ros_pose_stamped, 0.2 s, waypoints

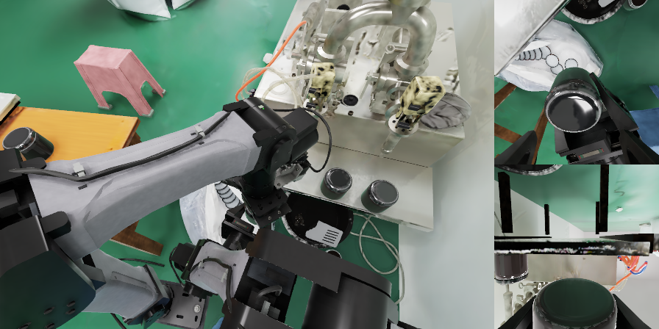R 223 44 31, 89 -29 -34, 31 95 0, 63. L 217 43 108, -3 6 -100, -76 -65 -1, 82. Camera 51 -1 582, 47 15 -87, 16 -98 -8
right_pose: {position: {x: 0.2227, y: 0.0439, z: 0.0306}, orientation: {x: 0.131, y: 0.807, z: -0.090, w: 0.568}}
right_gripper: {position: 0.0628}
left_pose: {position: {x: 0.2167, y: 0.0426, z: 0.1081}, orientation: {x: -0.909, y: 0.416, z: 0.027, w: 0.020}}
left_gripper: {position: 0.0817}

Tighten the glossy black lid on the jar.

right_pose: {position: {x: 0.2209, y: 0.0421, z: 0.0302}, orientation: {x: 0.124, y: 0.810, z: -0.098, w: 0.565}}
right_gripper: {position: 0.0460}
left_pose: {position: {x: 0.2252, y: 0.0356, z: 0.1201}, orientation: {x: -0.992, y: 0.122, z: 0.012, w: 0.013}}
left_gripper: {position: 0.0829}
